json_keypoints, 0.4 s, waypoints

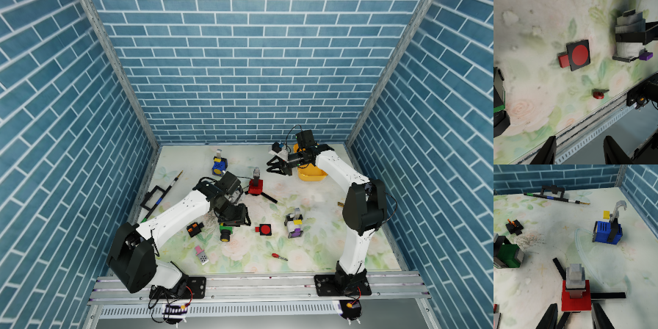R 415 -52 199, 10 86 -50, 99 -11 0, 32. L 187 62 142, -10 -52 -85, -15 -83 53, 45. Camera -127 61 877, 64 -2 -77, -2 -100 1
{"right": {"points": [403.9, -155.3, 258.8, 389.7, -49.0, 199.2, 441.1, -54.7, 199.2]}, "left": {"points": [199.1, 124.6, 243.6, 181.8, 35.3, 158.9, 191.6, 89.1, 124.7]}}

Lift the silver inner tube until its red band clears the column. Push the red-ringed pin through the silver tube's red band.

{"right": {"points": [406.1, -152.8, 258.4, 392.5, -46.4, 199.0, 442.8, -51.9, 199.2]}, "left": {"points": [172.9, 107.1, 222.7, 138.3, 20.1, 142.8, 179.6, 45.8, 116.1]}}
